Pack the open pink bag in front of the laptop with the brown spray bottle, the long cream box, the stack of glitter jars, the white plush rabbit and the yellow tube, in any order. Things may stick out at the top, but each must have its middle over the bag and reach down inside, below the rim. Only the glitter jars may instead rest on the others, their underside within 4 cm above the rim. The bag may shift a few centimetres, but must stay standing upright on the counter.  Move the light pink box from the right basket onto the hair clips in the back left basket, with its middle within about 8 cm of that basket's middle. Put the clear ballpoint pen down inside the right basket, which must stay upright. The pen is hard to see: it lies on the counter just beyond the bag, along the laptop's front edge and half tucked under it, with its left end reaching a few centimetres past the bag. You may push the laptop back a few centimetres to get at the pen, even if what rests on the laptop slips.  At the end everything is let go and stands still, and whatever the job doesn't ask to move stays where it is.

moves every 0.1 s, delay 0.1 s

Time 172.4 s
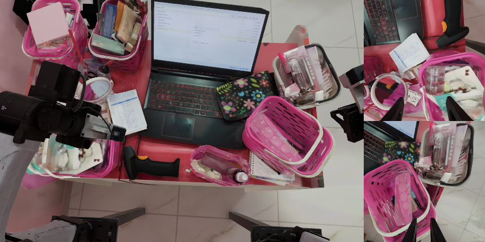C574 R590652294481588544593501536019 L441659290512598516472519406057

L489524494487499505500
L490524494487499505500
L490523493487499505500
L491521494488499504500
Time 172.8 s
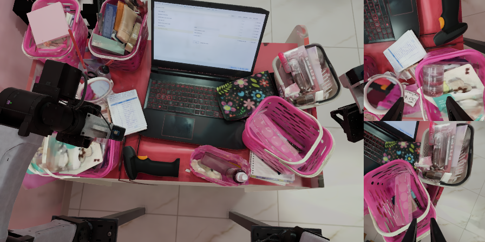C574 R590652294481588544593501536019 L440663290510599512472514405057

L491522494488499504500
L492520493488499504500
L493517493489499503500
L494514493490499503500
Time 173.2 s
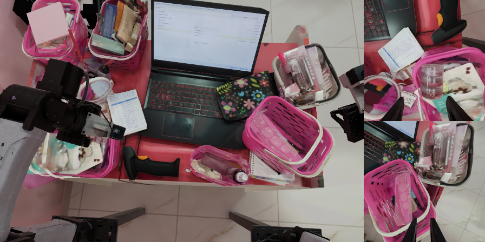C574 R590652294481588544593501536019 L438665290508599508472510405057

L494513493491499502500
L495512492491499502500
L495512492491499502500
L496511492492500502500
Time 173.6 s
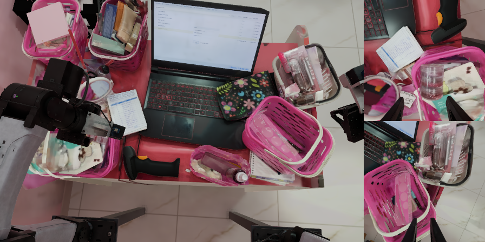C574 R590652294481588544593501536019 L438666290507600507472508404057

L497507493494500502500
L498503495497500501500
L499500498
hold
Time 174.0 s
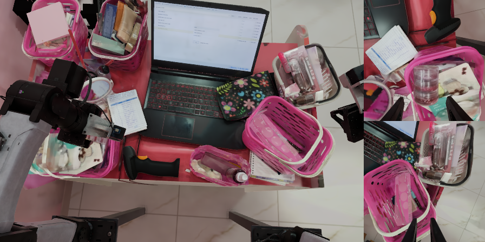C574 R590652294481588544593501536019 L437669289505600501472502404057

hold
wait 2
L501507501500500500500
L501514501499500500500
L501519501
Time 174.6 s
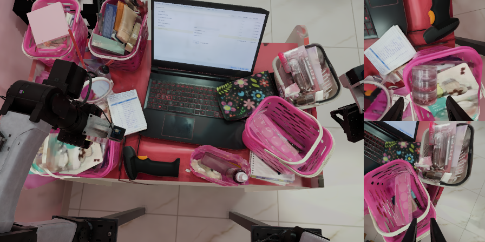C574 R590652294481588544593501536019 L437670288505600499472501404057

L502517504500499500500
L503514506
L503508507
L503508506
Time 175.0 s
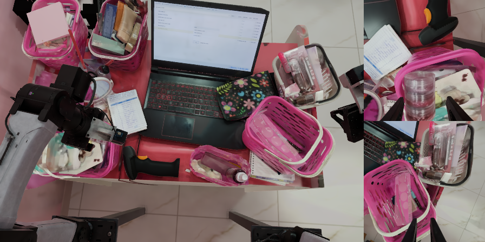C574 R590652294481588544593501536019 L436675287504600496472497404057

L503508506501499500500
L503509505
L504510505
L504510504
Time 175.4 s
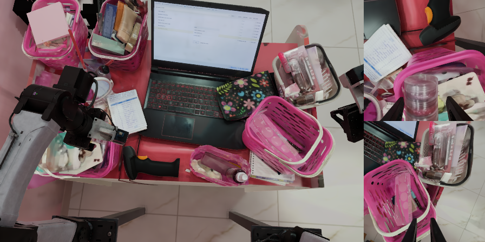C574 R590652294481588544593501536019 L436677287504600496472497404057

L504507504
L504504505
L504502505
L504501504
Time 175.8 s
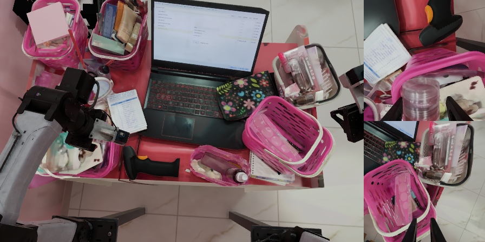C574 R590652294481588544593501536019 L436679287504600496473497404057

L503501503
L503501503
L503501503
L502501502
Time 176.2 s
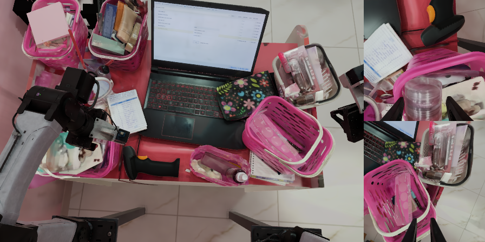C574 R590652294481588544593501536019 L437679288504600497473498404057

hold
hold
hold
L500500499499500500495
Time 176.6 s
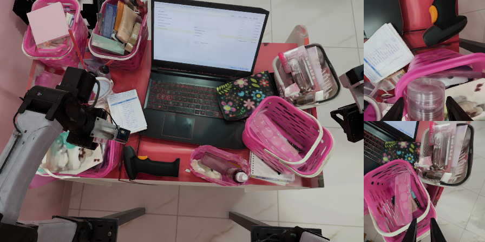C574 R590652294481588544593501536019 L437680289504600497474498403057

L500500499499500500495
L500500499499500500490
L500499499500500500490
L500499499500500500490
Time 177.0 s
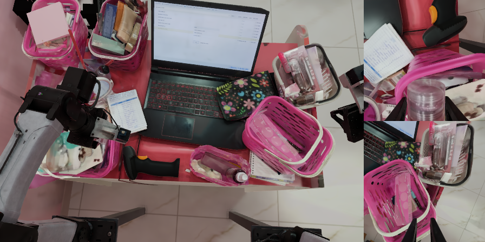C574 R590652294481588544593501536019 L437680289504600497474498403047

L500499499500500500490
L500499500500500500490
L500499500500500500495
L500499500500500500495
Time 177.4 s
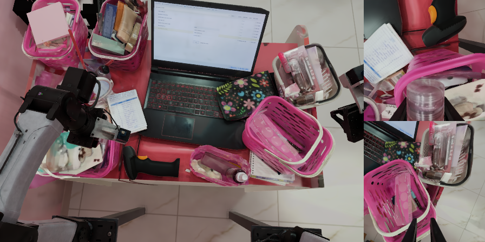C574 R590652294481588544593501536019 L437680288504600497474498403043

L500499500500500500495
L500499500500500500505
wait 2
L504483500
L507466499501500499500
L522455498505501496500
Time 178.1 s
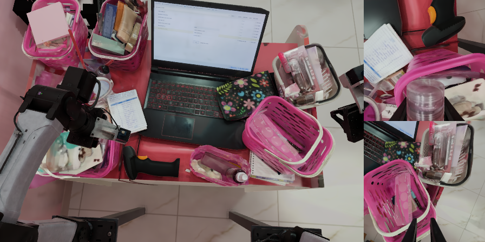C574 R590652294481588544593501536019 L438678289504600497474498404043

L533455493508501492500
L542469486504501491500
L545477485502501490500
L545481488501500490500
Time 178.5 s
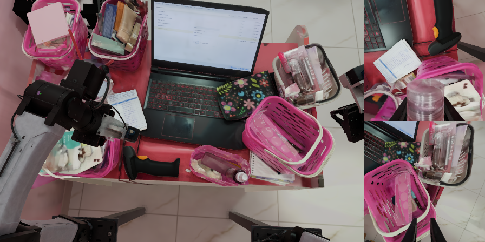C574 R590652294481588544593501536019 L448667288508600502470504405043

L533486493501499491500
L533488494500498492500
L537491494498498492500
L545490494498499492500
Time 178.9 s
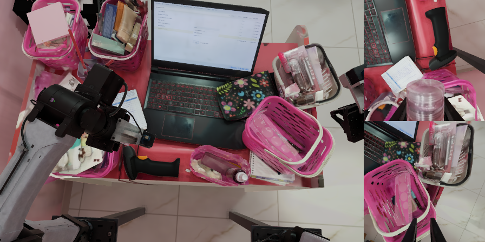C574 R590652294481588544593501536019 L458664285514599502469507405043

L537493495498499493500
L536494494498498493500
L538494494498498492500
L545493493498498492500
